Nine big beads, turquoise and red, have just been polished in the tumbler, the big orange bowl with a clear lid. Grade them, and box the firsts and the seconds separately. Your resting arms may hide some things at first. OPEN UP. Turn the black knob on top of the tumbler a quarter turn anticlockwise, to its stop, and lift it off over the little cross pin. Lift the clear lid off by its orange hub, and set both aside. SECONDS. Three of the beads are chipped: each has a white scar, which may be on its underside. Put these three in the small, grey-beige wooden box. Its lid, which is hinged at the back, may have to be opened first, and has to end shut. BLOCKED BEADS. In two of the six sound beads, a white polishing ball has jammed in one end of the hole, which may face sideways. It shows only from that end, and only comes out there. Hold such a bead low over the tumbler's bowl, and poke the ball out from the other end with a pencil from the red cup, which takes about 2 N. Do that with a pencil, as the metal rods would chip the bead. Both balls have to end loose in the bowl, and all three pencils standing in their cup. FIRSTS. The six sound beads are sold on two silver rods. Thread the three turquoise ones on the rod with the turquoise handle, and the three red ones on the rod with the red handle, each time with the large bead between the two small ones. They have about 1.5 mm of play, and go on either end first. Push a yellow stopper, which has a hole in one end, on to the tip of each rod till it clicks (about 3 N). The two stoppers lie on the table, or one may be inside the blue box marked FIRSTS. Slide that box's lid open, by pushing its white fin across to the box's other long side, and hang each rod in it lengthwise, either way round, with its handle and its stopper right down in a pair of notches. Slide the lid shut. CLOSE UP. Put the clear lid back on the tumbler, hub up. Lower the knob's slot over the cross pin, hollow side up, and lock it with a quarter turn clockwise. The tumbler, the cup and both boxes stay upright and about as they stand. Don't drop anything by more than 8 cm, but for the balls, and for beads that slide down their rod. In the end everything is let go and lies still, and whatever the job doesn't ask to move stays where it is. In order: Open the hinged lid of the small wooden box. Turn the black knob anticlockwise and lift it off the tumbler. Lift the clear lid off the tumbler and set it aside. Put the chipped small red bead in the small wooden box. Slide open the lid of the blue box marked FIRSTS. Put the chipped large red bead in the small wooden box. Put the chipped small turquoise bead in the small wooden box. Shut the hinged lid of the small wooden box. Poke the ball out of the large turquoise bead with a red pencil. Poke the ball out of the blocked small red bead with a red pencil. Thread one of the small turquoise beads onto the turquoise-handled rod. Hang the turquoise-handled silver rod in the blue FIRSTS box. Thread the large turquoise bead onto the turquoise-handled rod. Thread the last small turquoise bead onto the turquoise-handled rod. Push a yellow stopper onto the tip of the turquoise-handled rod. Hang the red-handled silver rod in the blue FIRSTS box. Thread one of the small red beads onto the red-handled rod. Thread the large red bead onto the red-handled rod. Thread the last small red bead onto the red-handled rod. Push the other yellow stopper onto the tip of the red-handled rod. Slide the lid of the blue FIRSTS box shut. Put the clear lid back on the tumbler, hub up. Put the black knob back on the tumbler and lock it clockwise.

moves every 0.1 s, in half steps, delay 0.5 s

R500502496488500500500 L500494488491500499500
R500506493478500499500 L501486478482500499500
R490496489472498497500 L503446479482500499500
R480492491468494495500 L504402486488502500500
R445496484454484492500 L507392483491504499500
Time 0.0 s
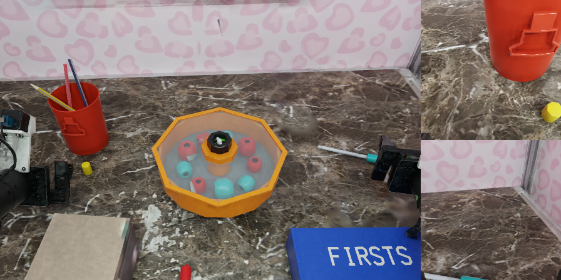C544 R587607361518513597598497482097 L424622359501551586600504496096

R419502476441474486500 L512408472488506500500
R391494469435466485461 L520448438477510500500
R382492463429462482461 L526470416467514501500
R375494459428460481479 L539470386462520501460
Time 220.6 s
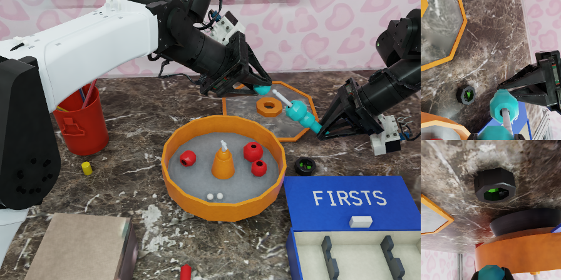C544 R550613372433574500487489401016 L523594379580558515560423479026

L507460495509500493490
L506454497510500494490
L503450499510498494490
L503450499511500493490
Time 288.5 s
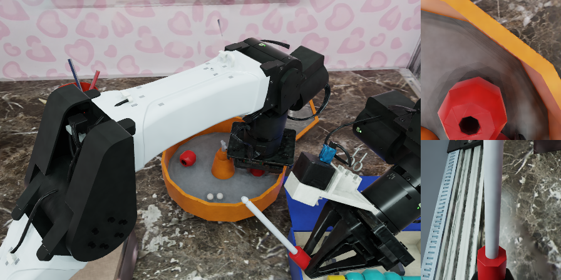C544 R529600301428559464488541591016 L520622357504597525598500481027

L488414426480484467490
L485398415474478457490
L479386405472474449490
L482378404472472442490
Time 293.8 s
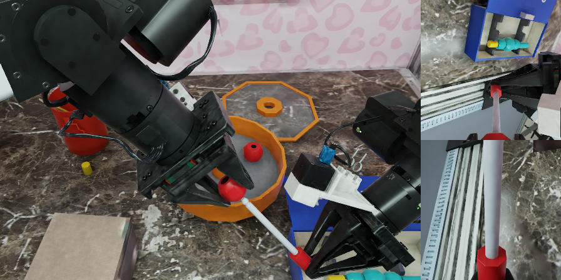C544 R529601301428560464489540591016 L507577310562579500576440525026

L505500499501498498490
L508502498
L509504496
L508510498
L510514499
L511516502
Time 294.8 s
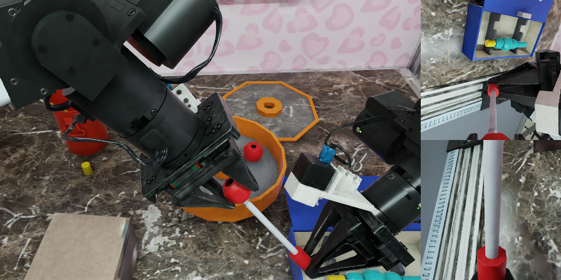C544 R529601301428559464489541591016 L509576309562578501576439524026

L522522499
L521526496
L519526495
L516524496497502501490
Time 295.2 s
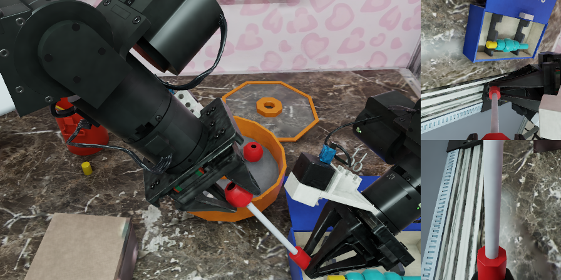C544 R529600301428559464489541591016 L509578309562579502576440525026

L513518498
L507516500
L507514500
L507514500
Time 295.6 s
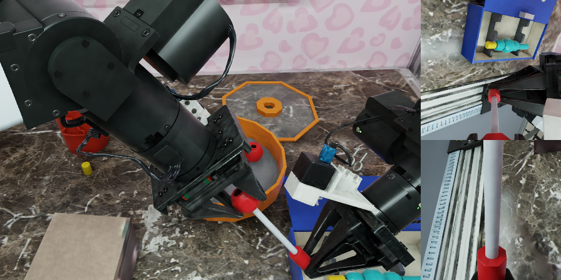C544 R529600301427559464488541591016 L511580308562579502576440525026

L507514500
L507514500
L507514500
L503510499
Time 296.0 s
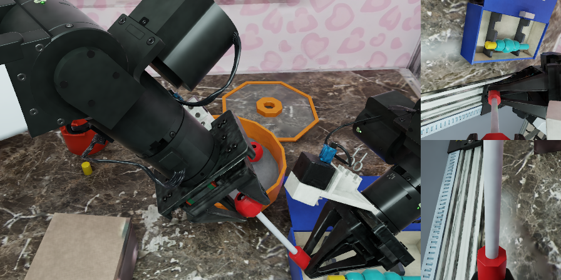C544 R529600301427559464488541591016 L512581308562579502576440524026

L501504498
hold
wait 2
L497502498497500501514
L494504494496502502512
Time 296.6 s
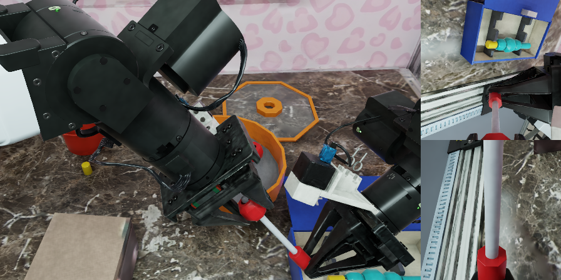C544 R529600301427559464489541591016 L513582308562579501576440524026

L478490494495502504509
L462474494497502505500
L456464500500500507500
L457450510507500504500
L467458525515498511507
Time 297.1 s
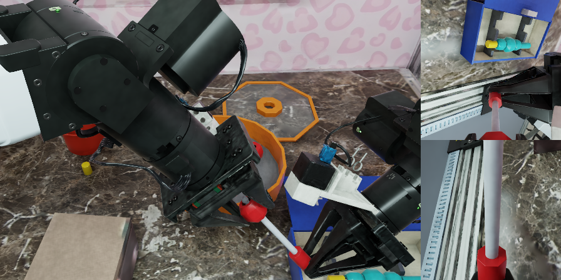C544 R529600301428559464489541591016 L513582308562579501576440524033

L471472538519498518507
L484496567527494532500
L491522594533492547500
L499540616537490556500
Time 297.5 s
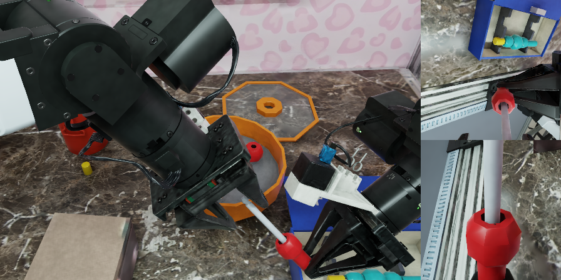C544 R529600301428559464489541591016 L510581307559580498578443526038

L500544627541490561500
L502544627539492560500
L502542624540492558500
L499548620537492556500
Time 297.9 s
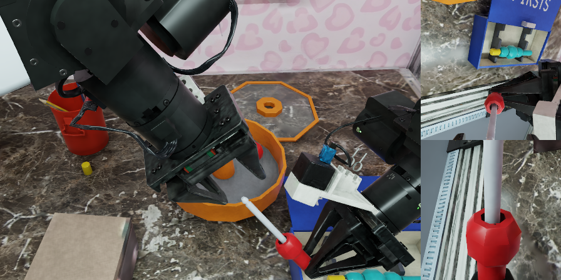C544 R529600301428559464489541591016 L509577314554584506581446523044

L495552615536492558500
L499554608534494552500
L500554602532494549500
L499552581530494541500
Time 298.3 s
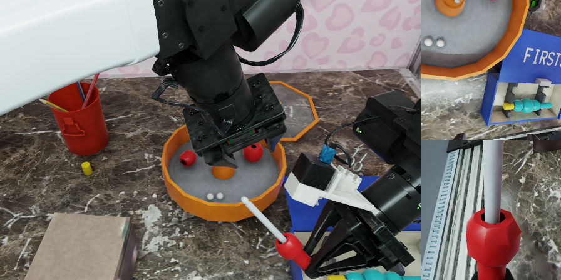C544 R529600301428559464489541591016 L514585333532592522591464520044

L501550566529494533500
L486556531519496532500
L486554515514498527500
L485536510511498520500
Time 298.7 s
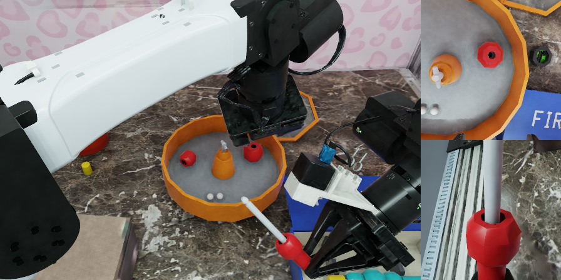C544 R529600301428559464489541591016 L520597354509592538597483519044

L485516510510498515500
L490490513511498509500
L488488512511498509500
L488490509508498510500
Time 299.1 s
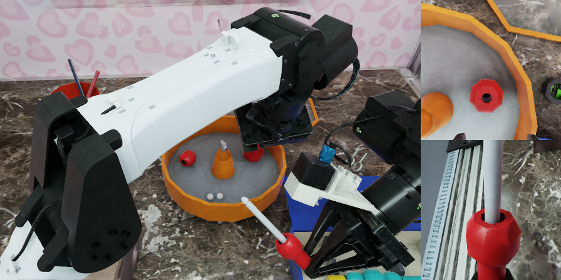C544 R529600301428559464489541591016 L522607360498589545598493519044

L486490508507498509500
L488492505505498507500
L491494504503500506500
L495496501
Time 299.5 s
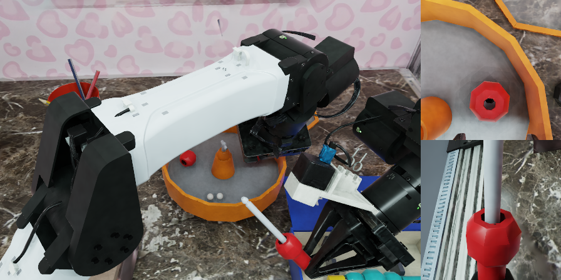C544 R529600301428559464489541591016 L521611360494589546598497519044

hold
L498506499
L499508497
L499508497
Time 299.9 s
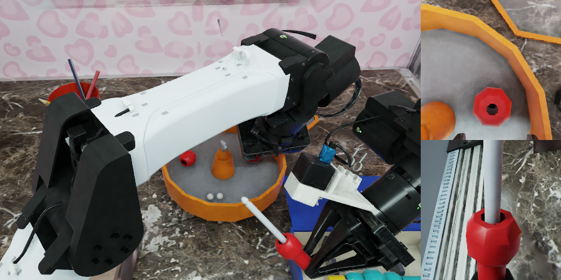C544 R529600301428559464489541591016 L520610361492587549598498520044

hold
hold
hold
L500514507
